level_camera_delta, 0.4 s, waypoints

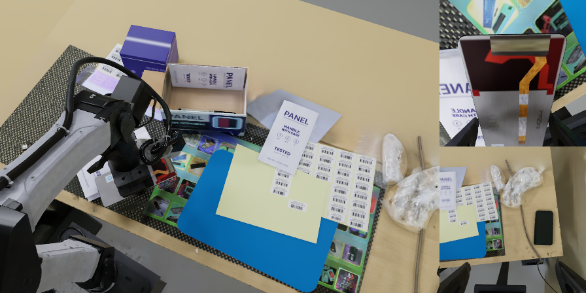R 332 474 45, 23 88 42, 87 0 -48, 92. L -176 716 246, 0 100 -5, 42 -4 -91, 72. Camera 780, 0 92 40, 100 0 0

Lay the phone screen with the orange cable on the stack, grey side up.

R500500500500500500500 L467500534505499500488
